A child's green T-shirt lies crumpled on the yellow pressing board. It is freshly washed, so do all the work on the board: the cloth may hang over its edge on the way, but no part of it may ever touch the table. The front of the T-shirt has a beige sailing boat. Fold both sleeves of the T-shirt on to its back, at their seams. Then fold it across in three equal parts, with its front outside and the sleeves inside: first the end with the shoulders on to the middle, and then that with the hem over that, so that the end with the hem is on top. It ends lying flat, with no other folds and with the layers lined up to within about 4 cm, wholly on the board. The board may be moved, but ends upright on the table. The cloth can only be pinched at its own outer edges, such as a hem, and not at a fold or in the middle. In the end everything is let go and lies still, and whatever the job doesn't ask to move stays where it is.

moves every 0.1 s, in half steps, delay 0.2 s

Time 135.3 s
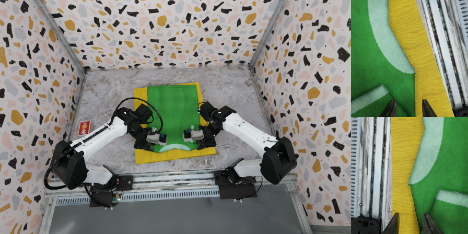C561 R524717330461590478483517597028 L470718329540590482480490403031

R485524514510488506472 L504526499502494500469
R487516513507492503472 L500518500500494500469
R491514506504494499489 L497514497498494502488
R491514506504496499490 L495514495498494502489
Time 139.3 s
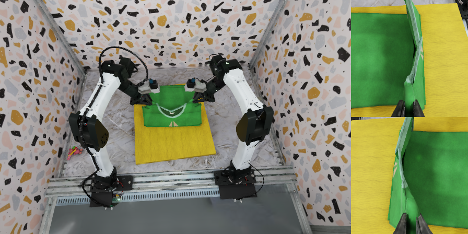C561 R519689379436576489488505599011 L468690375563577493500491400011

R496576548487494499490 L498578546488508501490
R498566535489494498490 L500566535490506500490
R499554523489494498490 L498556521490506500490
R499538513494496499514 L498538511494504499514
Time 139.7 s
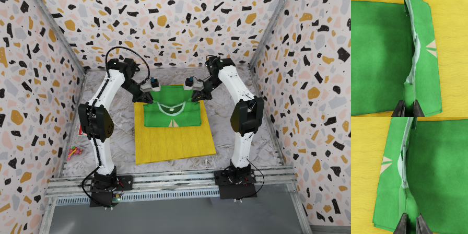C561 R518699387437576484487510599011 L468700384563577488498486401011

R498526509496496499512 L500528510498504498512
R500502508509498502511 L501504512510502498511
R501484512519498504500 L500482516522502497500
R504472536529504500500 L497470540527496502500
